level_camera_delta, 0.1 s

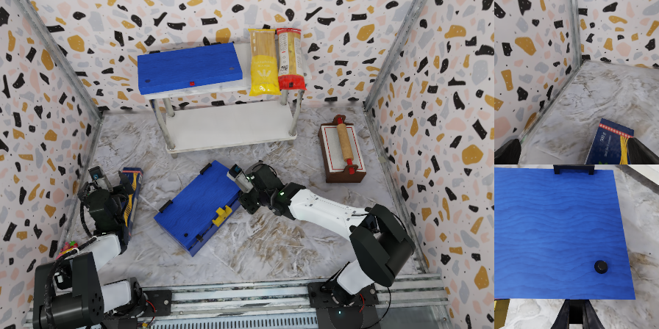R -15 847 418, -50 76 41, 64 0 77, 12. L -448 805 447, -45 21 87, 89 7 45, 95. Camera 949, 0 85 53, 100 0 0

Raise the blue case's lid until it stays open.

R486443512507500508496 L500500500500500500500
